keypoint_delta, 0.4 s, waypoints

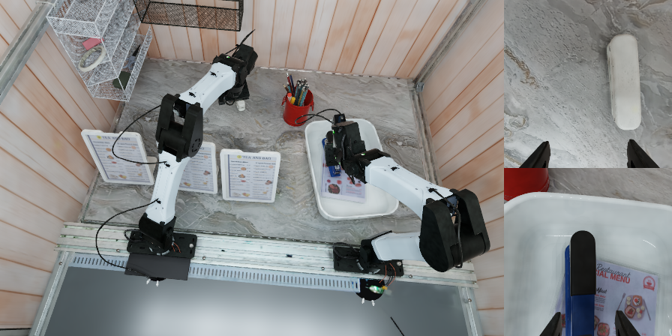R 288 820 494, 10 74 66, 98 -18 5, 41. L -62 826 701, -15 91 39, 96 4 28, 58. Camera 921, 2 89 46, 100 -2 0

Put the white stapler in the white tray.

R500500500496501499505499500 L513501517514481528505493528
